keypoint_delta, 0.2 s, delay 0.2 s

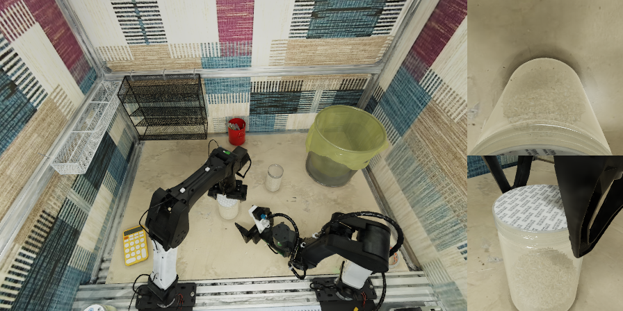R 30 809 345, -69 20 69, 71 0 71, 94. L -39 785 410, -1 100 -3, 99 1 -15, 94. Camera 905, -2 78 62, 100 2 0

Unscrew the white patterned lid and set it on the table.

R498500502501500500501500500 L497497498504499509504501509
